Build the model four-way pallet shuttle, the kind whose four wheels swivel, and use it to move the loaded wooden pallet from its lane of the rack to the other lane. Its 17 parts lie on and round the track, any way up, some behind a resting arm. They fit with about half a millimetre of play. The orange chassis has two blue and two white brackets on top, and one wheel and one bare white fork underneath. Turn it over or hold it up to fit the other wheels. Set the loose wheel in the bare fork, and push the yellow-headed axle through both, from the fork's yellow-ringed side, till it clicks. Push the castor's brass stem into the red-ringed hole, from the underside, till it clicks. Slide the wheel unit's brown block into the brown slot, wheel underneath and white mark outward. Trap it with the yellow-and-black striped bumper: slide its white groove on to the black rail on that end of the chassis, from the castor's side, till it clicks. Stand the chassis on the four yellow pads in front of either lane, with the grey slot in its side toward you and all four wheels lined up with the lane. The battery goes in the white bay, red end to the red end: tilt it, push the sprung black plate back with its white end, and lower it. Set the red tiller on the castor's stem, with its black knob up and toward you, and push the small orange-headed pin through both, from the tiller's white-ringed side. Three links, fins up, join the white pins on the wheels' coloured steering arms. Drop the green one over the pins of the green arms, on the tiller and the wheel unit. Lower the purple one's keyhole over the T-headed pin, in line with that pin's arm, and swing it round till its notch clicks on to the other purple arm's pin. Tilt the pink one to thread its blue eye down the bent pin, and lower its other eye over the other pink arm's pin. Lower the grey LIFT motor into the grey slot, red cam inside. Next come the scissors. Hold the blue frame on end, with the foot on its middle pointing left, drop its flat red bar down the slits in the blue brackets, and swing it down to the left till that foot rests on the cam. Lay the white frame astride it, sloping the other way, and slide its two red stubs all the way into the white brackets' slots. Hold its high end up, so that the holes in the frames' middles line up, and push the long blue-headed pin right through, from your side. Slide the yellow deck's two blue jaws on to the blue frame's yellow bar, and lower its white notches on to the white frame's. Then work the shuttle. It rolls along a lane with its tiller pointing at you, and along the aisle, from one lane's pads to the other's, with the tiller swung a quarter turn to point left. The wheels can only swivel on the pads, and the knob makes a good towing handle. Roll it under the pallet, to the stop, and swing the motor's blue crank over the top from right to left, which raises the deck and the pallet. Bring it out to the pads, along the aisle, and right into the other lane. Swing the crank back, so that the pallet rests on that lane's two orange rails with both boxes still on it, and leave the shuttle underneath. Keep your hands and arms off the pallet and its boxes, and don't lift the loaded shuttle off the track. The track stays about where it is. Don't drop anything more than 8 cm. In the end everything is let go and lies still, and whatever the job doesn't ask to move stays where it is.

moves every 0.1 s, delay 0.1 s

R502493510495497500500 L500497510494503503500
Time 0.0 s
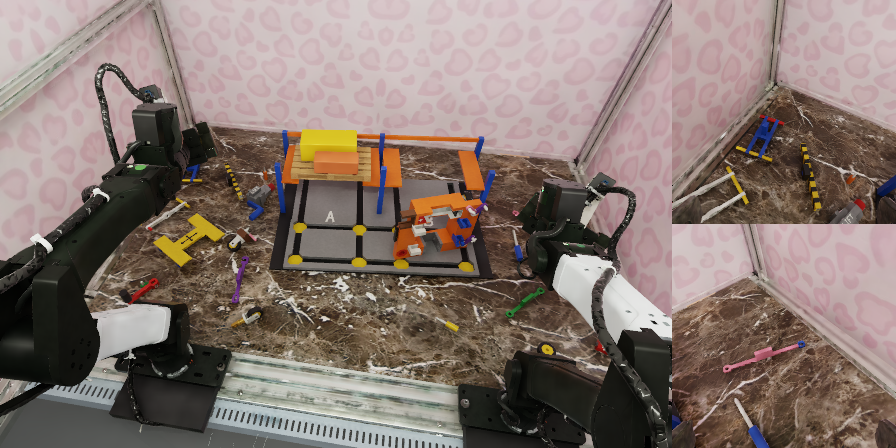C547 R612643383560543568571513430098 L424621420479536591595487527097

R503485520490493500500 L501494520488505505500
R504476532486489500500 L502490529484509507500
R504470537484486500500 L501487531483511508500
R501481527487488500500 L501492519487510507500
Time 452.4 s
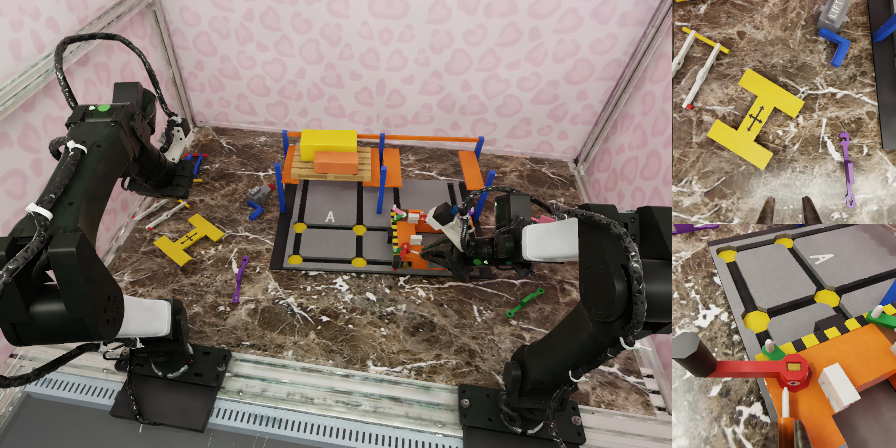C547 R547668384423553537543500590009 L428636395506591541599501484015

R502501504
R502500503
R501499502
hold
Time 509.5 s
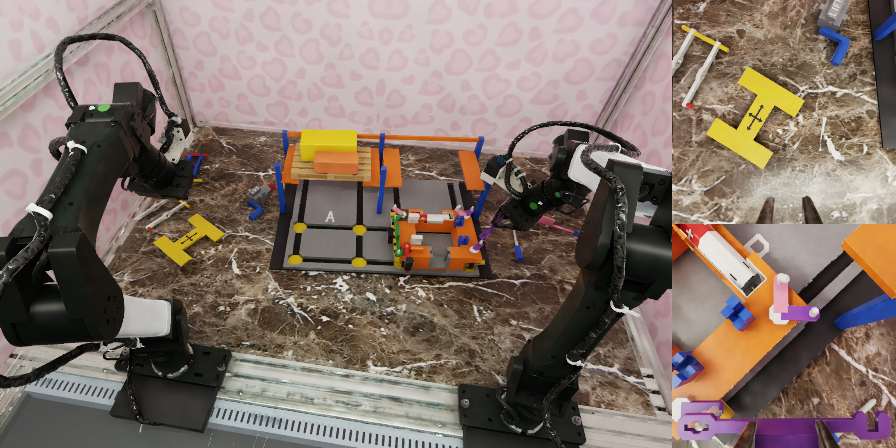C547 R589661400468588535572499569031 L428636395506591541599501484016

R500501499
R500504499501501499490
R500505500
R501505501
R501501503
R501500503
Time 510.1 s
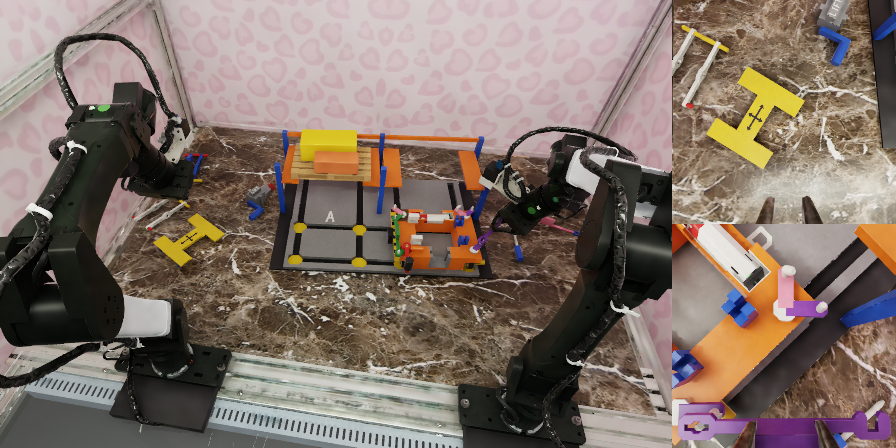C547 R588663400468588535572499569031 L428636395506591541599501484016

R501500502
R501500502
R501501501
R501502500
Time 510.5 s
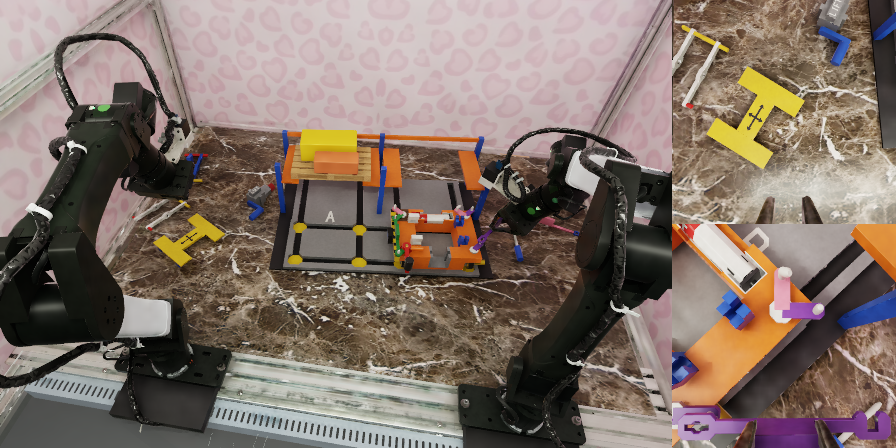C547 R589664400468588536572498569031 L428636395506591541599501484016

R500502500
R500502500
R501502501
R501502501
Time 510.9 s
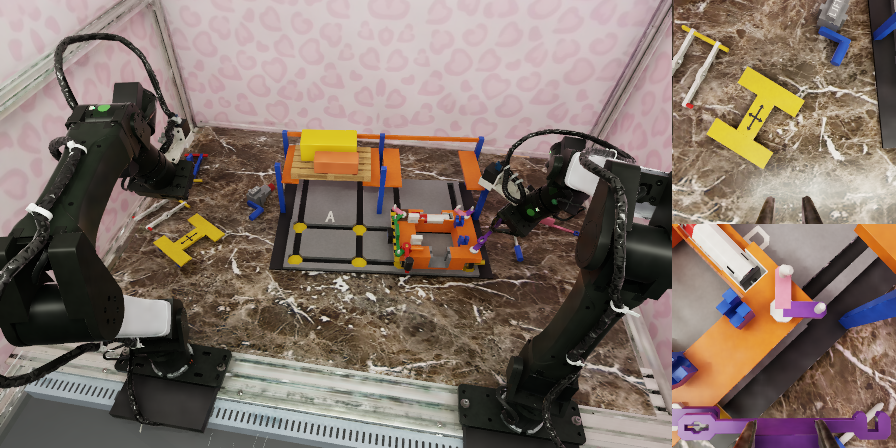C547 R589664400468588536572498569031 L428636395506591541599501484016

R501502501
R501503500
R500503500
R500503500
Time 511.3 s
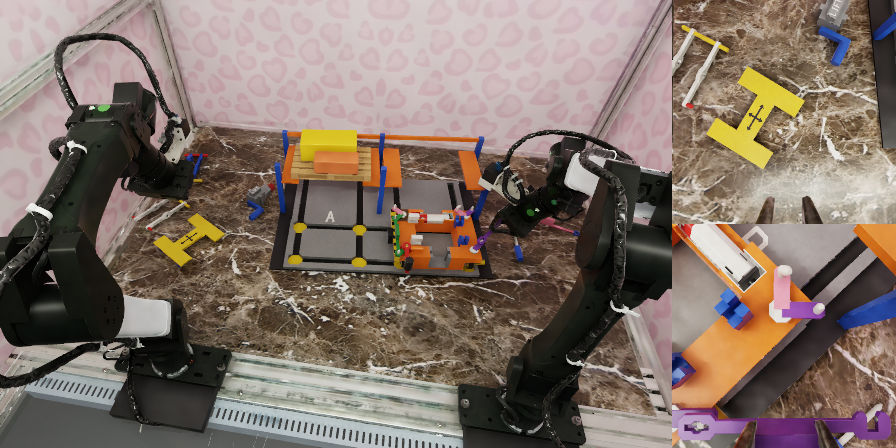C547 R589665400468588536572497569031 L428636395506591541599501484016

R501502500
R501502500
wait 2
R500502500
hold
R501502500
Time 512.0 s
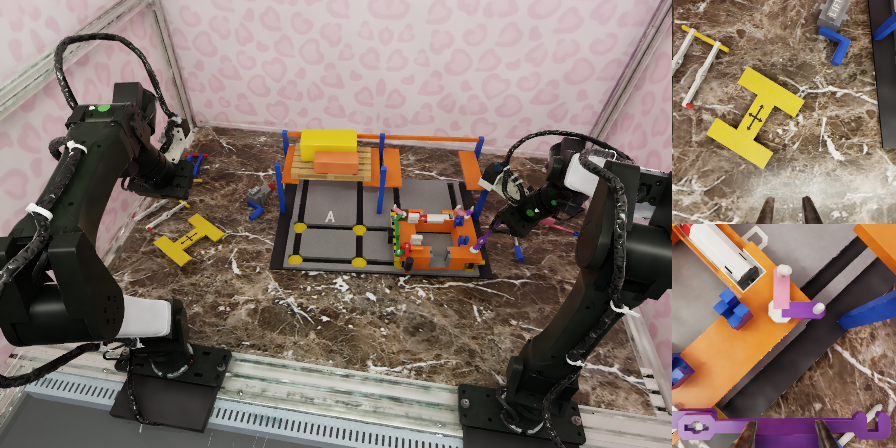C547 R589665400468587537572497569031 L428636395506591541599501484016

R502502499
R501502500
R501502500
hold
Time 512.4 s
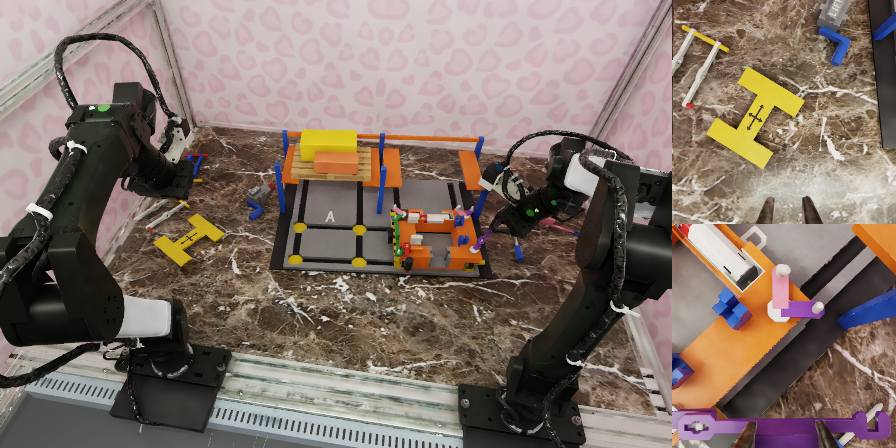C547 R589665400469588537573497569031 L428636395506591541599501484016

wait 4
R500501500
R500502500
R500503500
R500503500
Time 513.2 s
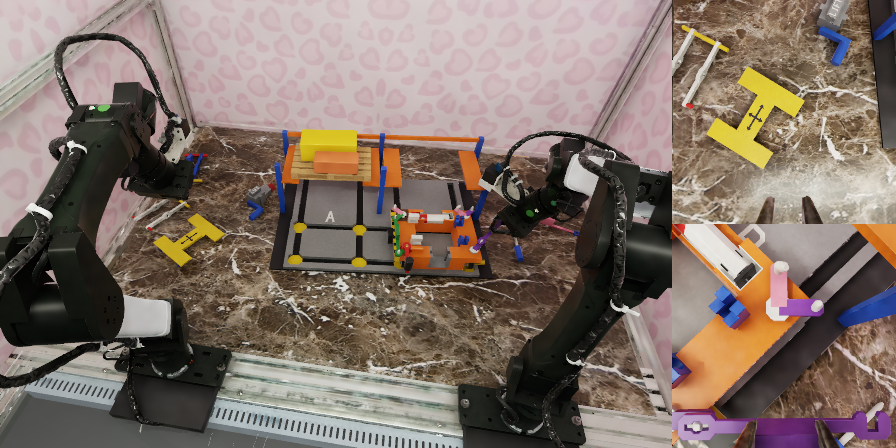C547 R589665400469588536573497569031 L428636395506591541599501484016

R500504500
R500503500
R501503500
hold
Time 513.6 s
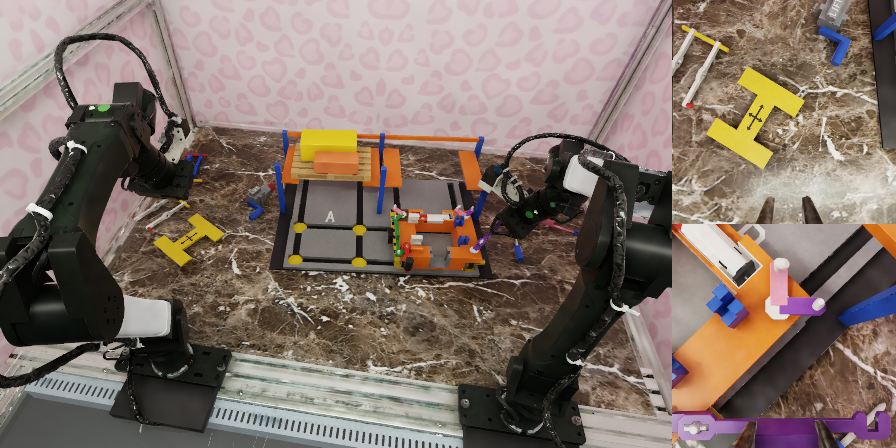C547 R589666400469588536573497569031 L428636395506591541599501484016

hold
hold
hold
R499501501500499500490
R498502501500498500490
R498501501
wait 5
R497500502500493500490
R495500504500487500490
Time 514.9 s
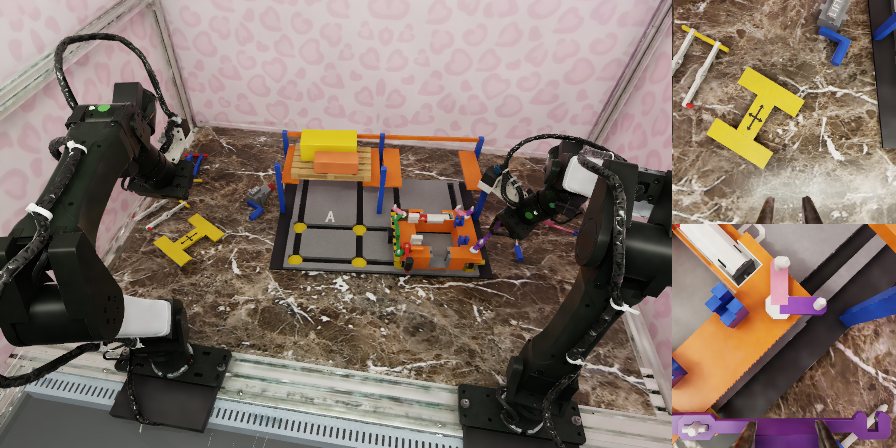C547 R589667400469588536572497569031 L428636395506591541599501484016

R494500504499483500490
R493500502499481499490
R493500500499480499490
R492499500499480498490
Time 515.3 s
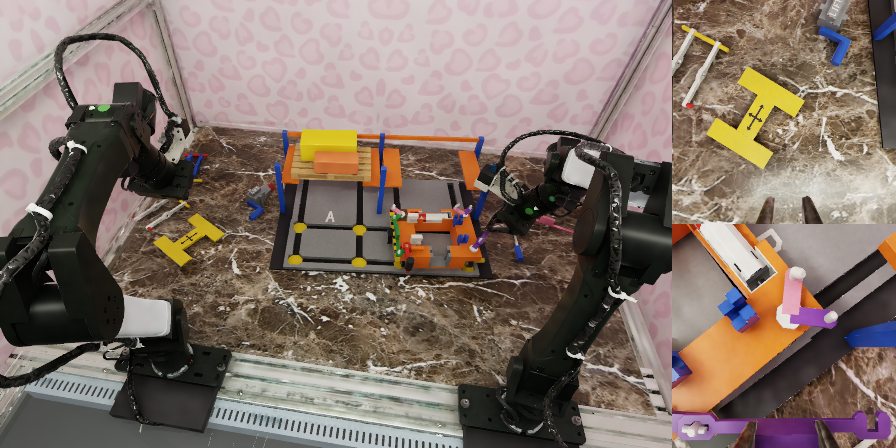C547 R587667403463587531562498579031 L428636395506591541599501484016

R492499499499479498490
R492500499499479498490
R492500498499479499490
R491500498499479499490
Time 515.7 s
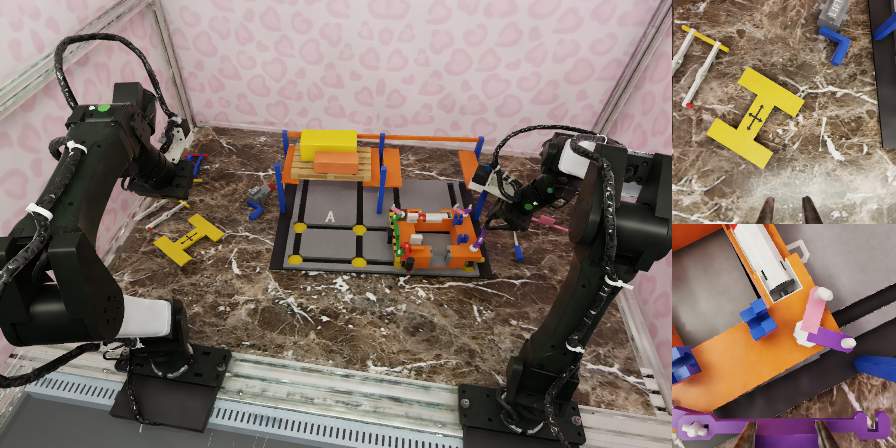C547 R585667404458588524545498589031 L428636395506591541599501484016

R491500497499479499490
R491500497500479499490
R494500496500484499490
R496500495499490499490
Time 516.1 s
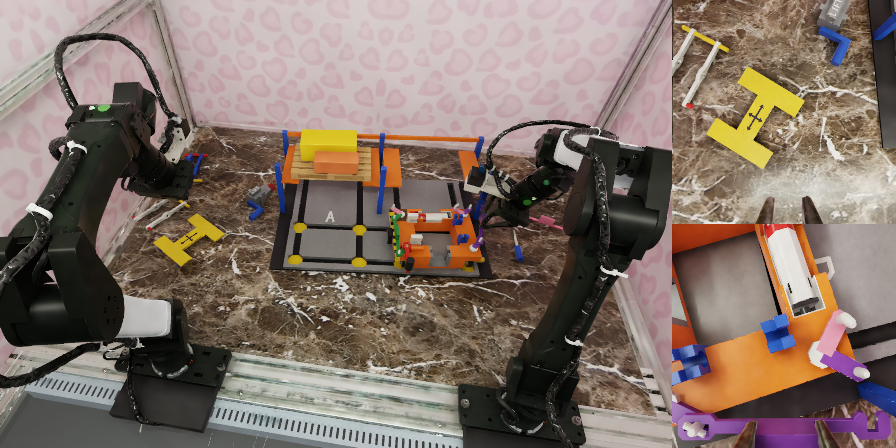C547 R583667405454587516528497596031 L428636395506591541599501484016

R498500495499494499490
R499501495498496499490
R499501495498498499490
R500501495497498499490
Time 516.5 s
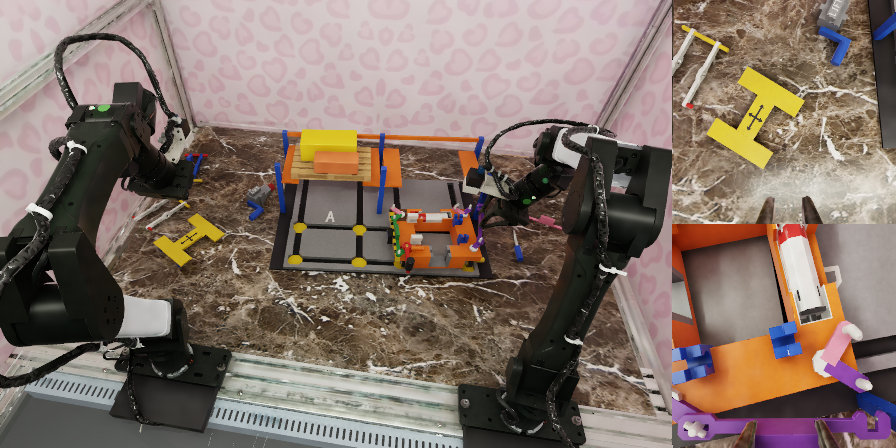C547 R583667405453587514522496597031 L428636395506591541599501484016

R500501495497499499490
R500501496
R500500497
hold
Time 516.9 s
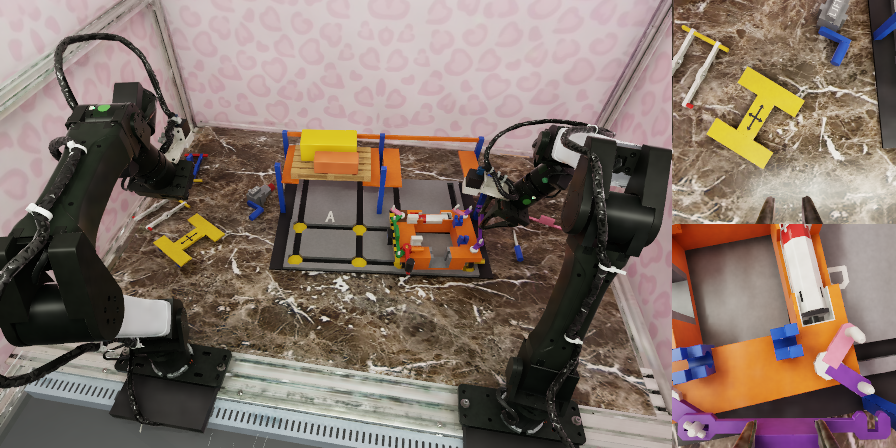C547 R582667404453588512521498598031 L428636395506591541599501484016

hold
hold
hold
R499499501500497500490
R498499501500493500490
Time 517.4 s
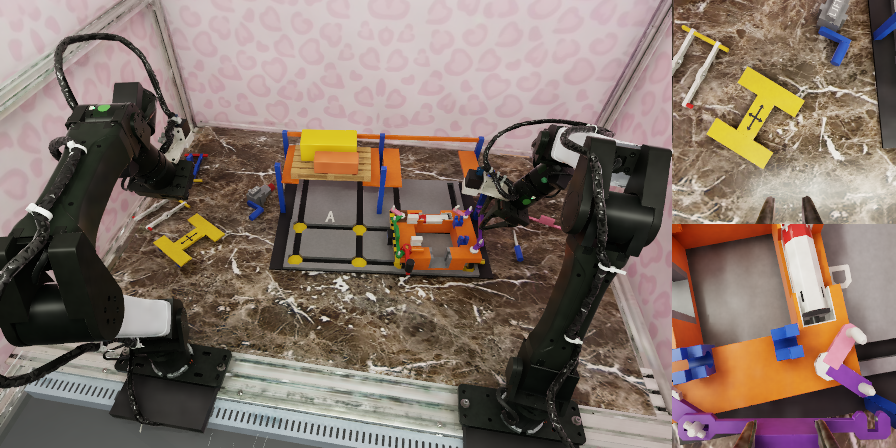C547 R582667404454588512521498598031 L428636395506591541599501484016

R497499501501491500490
R496498500501491500490
R496498500501491500490
R496498501501491500490
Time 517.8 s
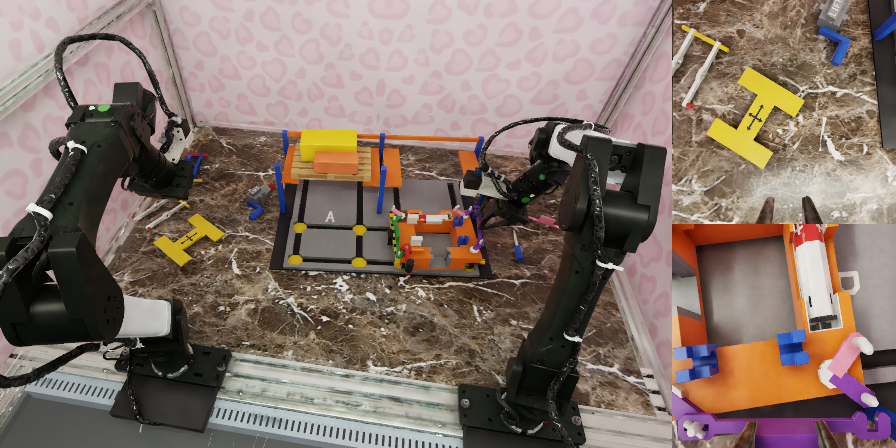C547 R581667404454588508513498599031 L428636395506591541599501484016

R496499501501491501490
R496498501501491501490
R496499501501491501490
R496498501502491501490
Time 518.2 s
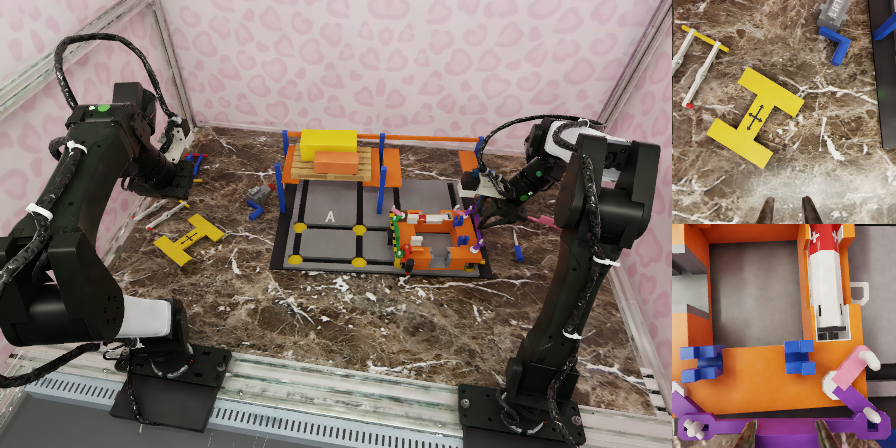C547 R580667405453588503505499600031 L428636395506591541599501484016

R497498500502493501490
R498498500502495501490
hold
hold
